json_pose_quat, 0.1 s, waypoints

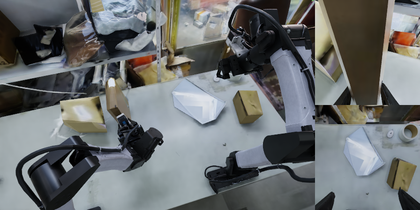R 280 -352 312, 46 3 -89, 2 -100 -2, 92. L 302 59 100, 95 22 -23, 26 -96 13, 41. Camera -103 32 798, 54 -16 -83, -28 -96 0
{"right": {"position": [0.280, -0.352, 0.312], "rotation": [0.011, -0.971, -0.008, -0.238], "gripper": 0.092}, "left": {"position": [0.302, 0.059, 0.100], "rotation": [0.031, -0.772, -0.143, -0.619], "gripper": 0.041}}

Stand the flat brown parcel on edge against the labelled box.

{"left": {"position": [0.302, 0.072, 0.096], "rotation": [0.063, -0.762, -0.150, -0.627], "gripper": 0.000}}
